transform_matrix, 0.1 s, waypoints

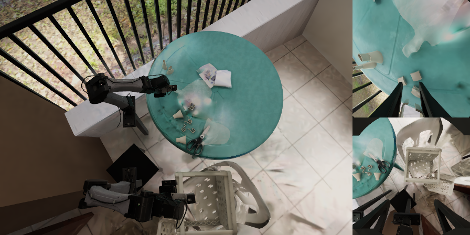R 275 -268 314, 44 3 -90, 3 -100 -2, 92. L 236 346 66, 33 34 -88, 1 -94 -35, 34. Camera 279 -166 1180, 2 27 -96, 100 -7 0
right matrix: 0.896 0.029 0.444 0.275 0.018 -0.999 0.030 -0.268 0.444 -0.019 -0.896 0.314; gripper: 0.092
left matrix: 0.944 0.010 0.331 0.236 -0.107 -0.936 0.335 0.346 0.313 -0.352 -0.882 0.066; gripper: 0.034

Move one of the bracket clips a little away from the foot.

right matrix: 0.896 0.028 0.444 0.274 0.016 -0.999 0.030 -0.268 0.444 -0.020 -0.896 0.314
left matrix: 0.790 0.299 0.535 0.243 0.097 -0.923 0.373 0.303 0.605 -0.243 -0.758 0.077; gripper: 0.000
